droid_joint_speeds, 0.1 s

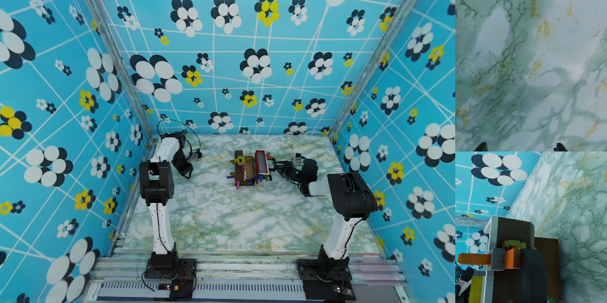R joints 4 113 46 47 -40 61, 458 -171 90, 69 68 -25, 2 -35 -94, 28. L joints 1 127 109 -76 6 49, 415 298 66, -8 -9 -99, -74 -66 12, 48. Camera -118 69 883, 64 1 -77, 1 -100 -1

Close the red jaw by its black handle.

[0.03, 0.05, 0.05, 0.01, 0.03, 0.01, 0.69, 0.14, -0.08, -0.22, -0.08, -0.38, -0.16, 0.62]
